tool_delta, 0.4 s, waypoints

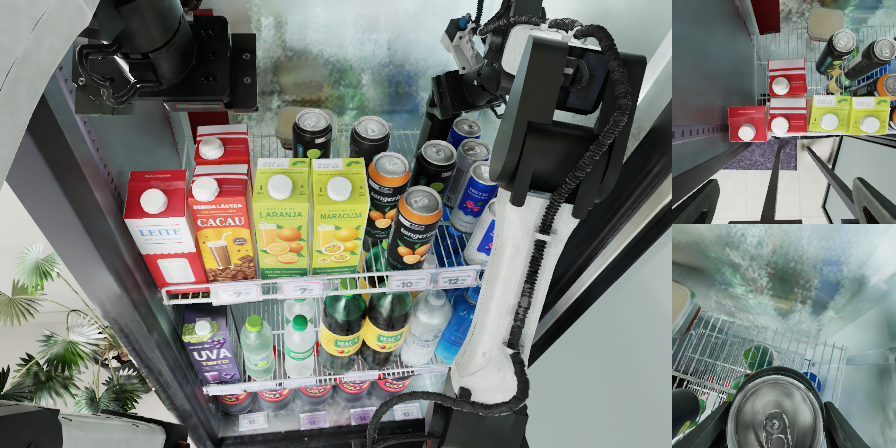R 230 509 682, -23 78 58, 93 1 36, 66. L -123 284 360, -4 87 50, 100 -1 9, 94. Camera 654, 5 79 62, 100 -6 0

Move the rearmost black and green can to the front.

R548502457494508503480 L500500500500500500500
